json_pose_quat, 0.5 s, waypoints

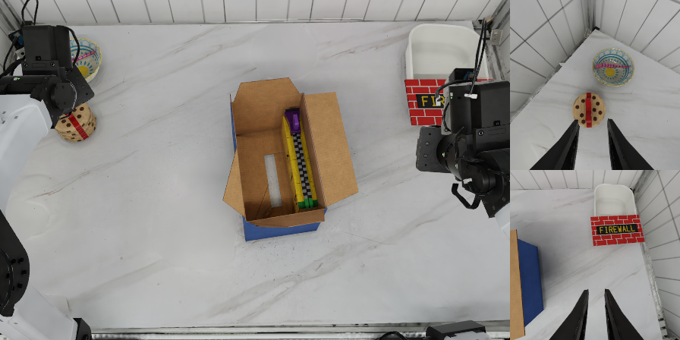R 321 -295 209, 58 -14 -80, -12 -99 8, 24. L 464 370 142, 54 35 -77, 57 -82 2, 39. Camera -7 6 846, 40 0 -91, -1 -100 0
{"right": {"position": [0.321, -0.295, 0.209], "rotation": [0.057, 0.948, -0.045, 0.308], "gripper": 0.024}, "left": {"position": [0.464, 0.370, 0.142], "rotation": [0.092, -0.896, -0.285, -0.328], "gripper": 0.039}}

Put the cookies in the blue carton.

{"right": {"position": [0.314, -0.337, 0.197], "rotation": [0.015, 0.942, -0.031, 0.335]}, "left": {"position": [0.463, 0.378, 0.139], "rotation": [0.104, -0.894, -0.295, -0.321], "gripper": 0.040}}
